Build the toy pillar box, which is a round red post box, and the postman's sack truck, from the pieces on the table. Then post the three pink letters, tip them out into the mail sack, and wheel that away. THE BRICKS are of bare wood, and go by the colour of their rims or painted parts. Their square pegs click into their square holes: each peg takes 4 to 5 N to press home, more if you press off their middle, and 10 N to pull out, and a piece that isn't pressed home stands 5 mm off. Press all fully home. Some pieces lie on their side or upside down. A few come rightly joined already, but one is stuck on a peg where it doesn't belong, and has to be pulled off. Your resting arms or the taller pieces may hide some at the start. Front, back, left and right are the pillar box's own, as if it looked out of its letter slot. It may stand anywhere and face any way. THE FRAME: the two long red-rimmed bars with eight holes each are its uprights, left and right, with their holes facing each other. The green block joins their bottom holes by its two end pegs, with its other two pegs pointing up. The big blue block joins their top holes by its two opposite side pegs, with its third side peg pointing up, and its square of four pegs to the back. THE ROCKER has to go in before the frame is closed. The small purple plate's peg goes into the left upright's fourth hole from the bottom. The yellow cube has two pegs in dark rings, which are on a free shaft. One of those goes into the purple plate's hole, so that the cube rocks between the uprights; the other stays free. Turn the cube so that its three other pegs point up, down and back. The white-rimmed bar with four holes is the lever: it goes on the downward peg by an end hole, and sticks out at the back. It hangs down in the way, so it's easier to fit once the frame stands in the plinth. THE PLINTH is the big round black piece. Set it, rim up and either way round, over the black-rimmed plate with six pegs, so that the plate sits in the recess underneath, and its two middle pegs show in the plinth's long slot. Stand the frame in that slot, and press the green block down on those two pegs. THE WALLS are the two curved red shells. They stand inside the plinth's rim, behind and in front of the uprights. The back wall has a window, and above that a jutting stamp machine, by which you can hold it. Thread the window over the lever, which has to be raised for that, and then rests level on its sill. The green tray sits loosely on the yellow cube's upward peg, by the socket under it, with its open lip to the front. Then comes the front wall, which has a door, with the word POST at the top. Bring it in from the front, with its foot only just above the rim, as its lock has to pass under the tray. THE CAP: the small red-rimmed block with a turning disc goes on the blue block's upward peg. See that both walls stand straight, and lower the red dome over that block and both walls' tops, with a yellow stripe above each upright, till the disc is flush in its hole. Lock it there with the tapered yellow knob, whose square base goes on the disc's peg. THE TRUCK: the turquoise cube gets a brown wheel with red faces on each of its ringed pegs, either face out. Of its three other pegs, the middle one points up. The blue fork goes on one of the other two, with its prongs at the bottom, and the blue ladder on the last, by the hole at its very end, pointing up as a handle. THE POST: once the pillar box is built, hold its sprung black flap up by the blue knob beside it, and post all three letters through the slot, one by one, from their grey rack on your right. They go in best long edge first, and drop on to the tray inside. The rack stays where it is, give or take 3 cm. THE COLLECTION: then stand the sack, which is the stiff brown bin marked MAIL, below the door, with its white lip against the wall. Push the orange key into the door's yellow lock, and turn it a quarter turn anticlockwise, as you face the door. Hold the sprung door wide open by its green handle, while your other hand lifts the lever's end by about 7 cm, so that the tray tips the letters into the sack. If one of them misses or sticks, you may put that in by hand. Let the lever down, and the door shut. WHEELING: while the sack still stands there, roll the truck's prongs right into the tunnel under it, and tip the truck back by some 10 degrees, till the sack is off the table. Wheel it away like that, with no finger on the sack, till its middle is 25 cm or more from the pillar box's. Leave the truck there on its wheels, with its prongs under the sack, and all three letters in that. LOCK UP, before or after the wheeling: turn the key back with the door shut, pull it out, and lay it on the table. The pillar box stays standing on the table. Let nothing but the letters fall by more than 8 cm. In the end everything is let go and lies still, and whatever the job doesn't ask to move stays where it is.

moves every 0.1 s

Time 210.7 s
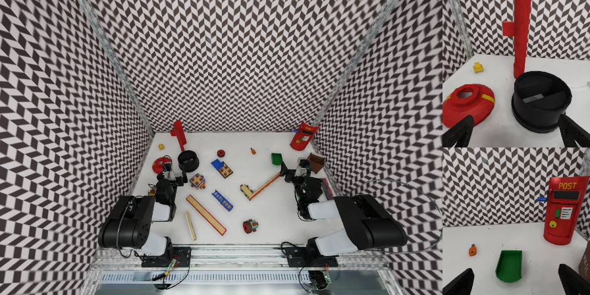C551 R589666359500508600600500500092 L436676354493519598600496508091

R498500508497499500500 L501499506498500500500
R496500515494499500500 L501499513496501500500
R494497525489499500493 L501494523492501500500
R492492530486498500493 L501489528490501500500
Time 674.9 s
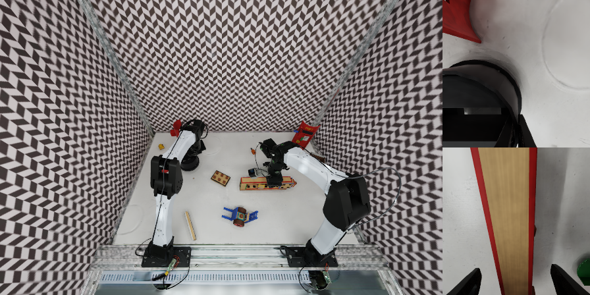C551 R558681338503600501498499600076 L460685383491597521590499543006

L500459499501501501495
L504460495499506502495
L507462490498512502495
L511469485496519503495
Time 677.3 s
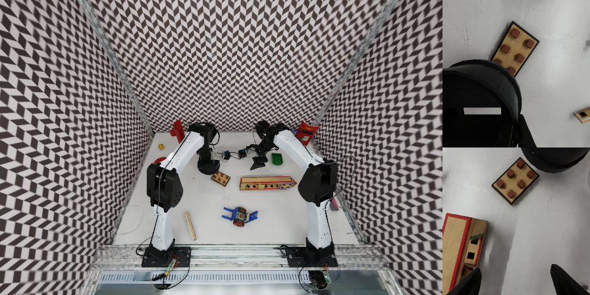C551 R531673359454589493470492595076 L483671348512599491503491400006

R465513530510484529500 L521488477506537488495
R472509526510486526500 L519487480506532488495
R476505524511488524500 L517486482506528489495
R481503521510490521500 L516485484506524489495
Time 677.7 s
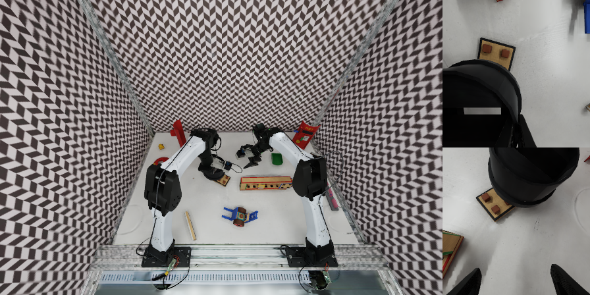C551 R524678365439579491462481591076 L486674343514598488476491403006

R483502519509492519500 L515483485505521489495
R486502516508493516500 L515483486505518490495
R489502514507494515500 L514482487505515490495
R491500513507494513500 L513483488504513491495
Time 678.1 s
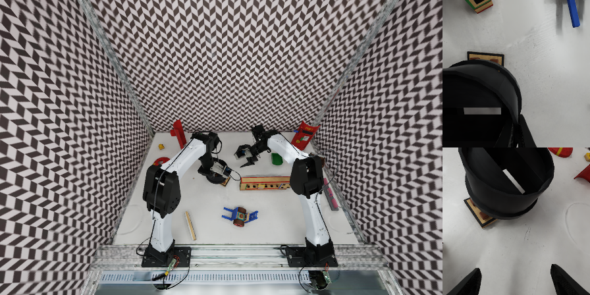C551 R520681368430571491460471587076 L487677340516598485460493409006

R493499512506495512500 L513484489504511491495
R494500511506496511500 L512486492504508492495
R495500509505496510500 L512488493504506492495
R497500508504497509500 L512488495504504493495
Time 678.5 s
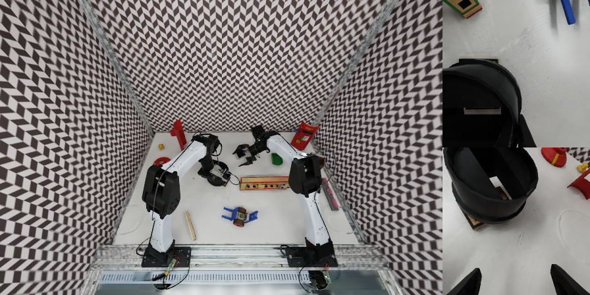C551 R518682370425566491459464584076 L487680338516597484453493412006

R498501507503497508500 L512487496504503493495
R499501507503498508500 L512485497504502493495
R499500507503498507500 L512486497504502493495
R499499506503498507500 L511487496503502493495
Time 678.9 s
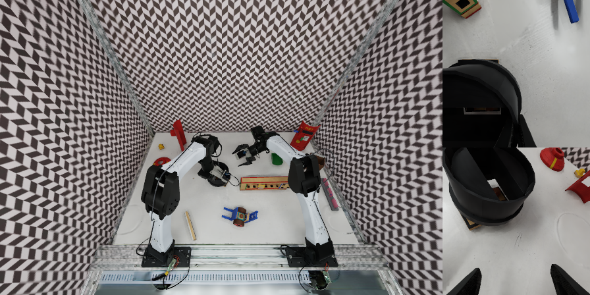C551 R517682371423563491458461582076 L487681338517597485452495412006

R499500505502498506500 L511488496503502494495
R500500505502499506500 L511488496502502494495
R500499505502499505500 L511487496502502494495
R501498505502499505500 L511487496502502495495
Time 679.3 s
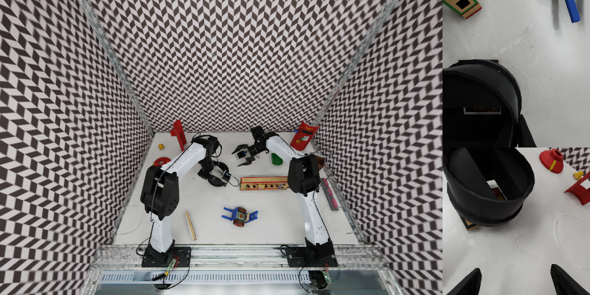C551 R516683371422562491458460581076 L487681338517597486452496412006

R501499504501499504500 L510487495501502495495
R501499504501500504500 L510487495501501495495
R501499504501500504500 L510487495501501495495
R502499503501500504500 L510487495501501495495
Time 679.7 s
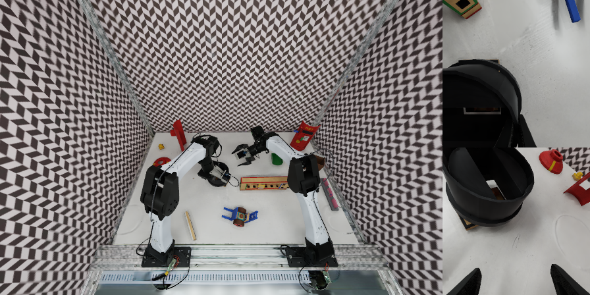C551 R516683372422562491458459581076 L487681338517597486452496412006

R502499503500500504500 L510487495501501495495
R502499502500500504500 L510487495501501495495
R502499502500500504500 L509487496501501495495
R502499502500500503500 L507487497501501496495
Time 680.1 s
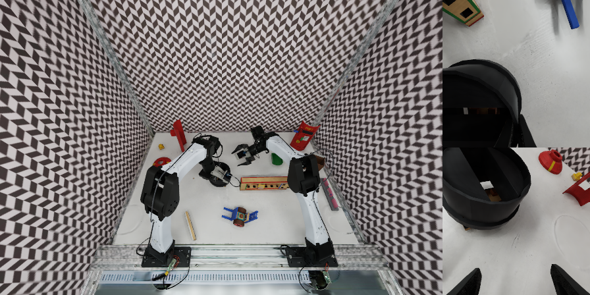C551 R516683372422562491458458581076 L489681338519597486451497413006

R502499502500500503500 L504489499502500497495
R502499502500500503500 L502491499
R502499502500500503500 L501492500
R502499502500500503500 L501492500
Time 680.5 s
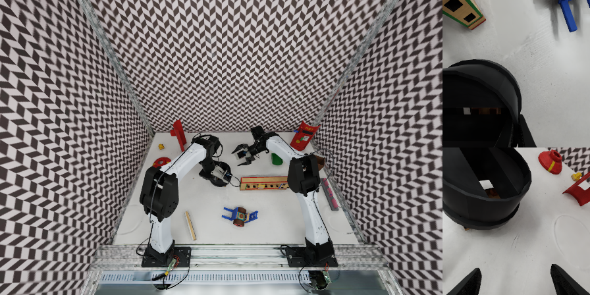C551 R516683372422561491458458581076 L490679337521597486451498413006

R502499501500500503500 L501493500
L501493500
L501493500
L501493500
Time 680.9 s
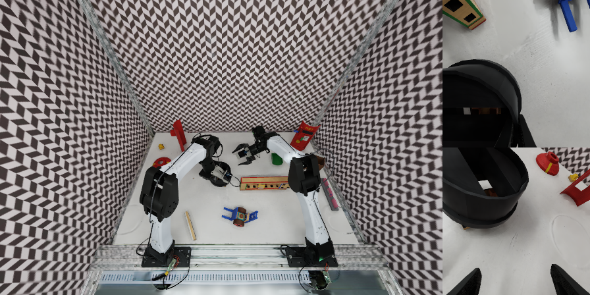C551 R517682373420560492460457581076 L490679337521597486451498413006

L501493500
L501494500
L501496500
hold
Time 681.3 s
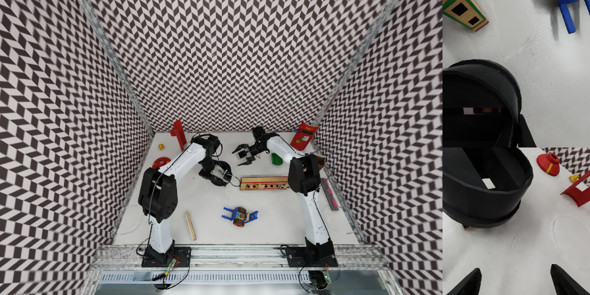C551 R517683372420559491460457581076 L490678337522597488451500413006

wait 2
L500501500
L500503500
L500506500
L500509500499500501495
L500511500
L500512501
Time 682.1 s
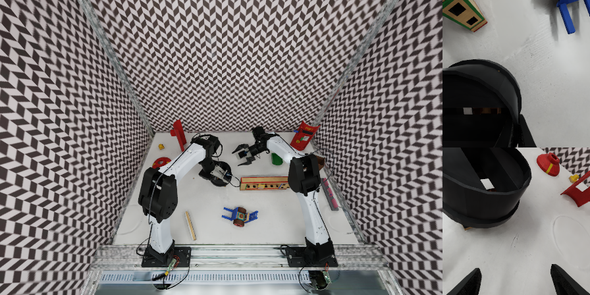C551 R517683372420559491460457581076 L490678337522597487451499413006

L500514501
L500514502499499502495
L500514502
L499514502
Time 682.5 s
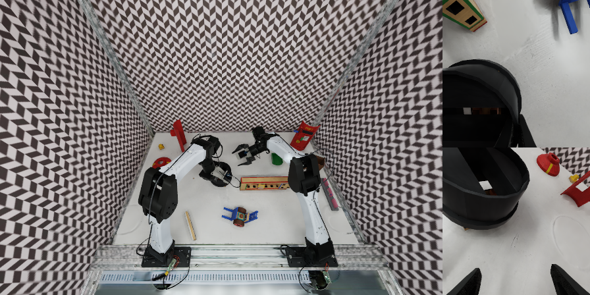C551 R517683372420559491460457581076 L490680337522597487451500413006

L498514501498500503495
L498514501498500503495
L498513501498500503495
L498513502498500503495
L498513502498500503495
L498513502498500503495
L498513502498500503495
L498513502
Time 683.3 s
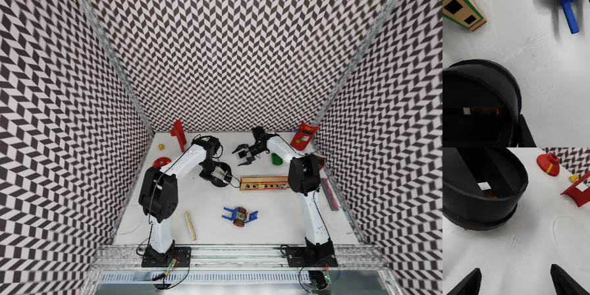C551 R517683372420559491460457581076 L490680337522597487451500413006

L498512502
L498508502
L498505502
L498504502
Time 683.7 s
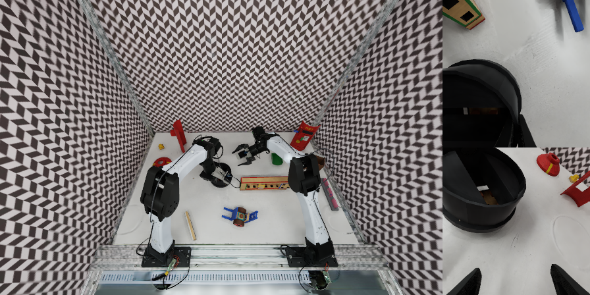C551 R517683372420559491460457581076 L490682337521597486451498413006

L498504501
L499503501
L499502501
L499502501
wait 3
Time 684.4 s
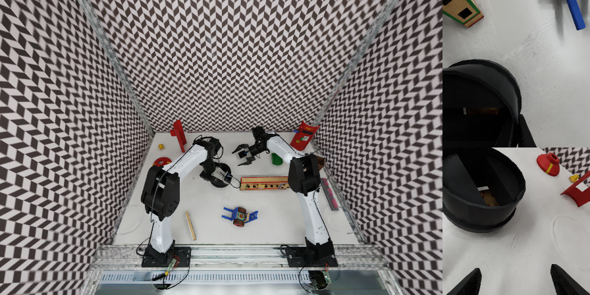C551 R517683372420559491460457581076 L490683337520597486451498413006

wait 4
L501499500
hold
L501500500
L502501500
L502501500
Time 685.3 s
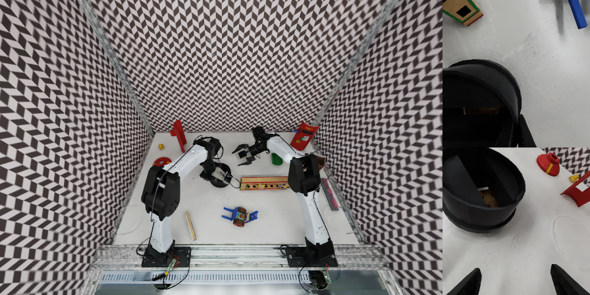C551 R517683372420559491460457581076 L490683338520597486451497413006

L502502500501499499495
L502502500
hold
L500501498
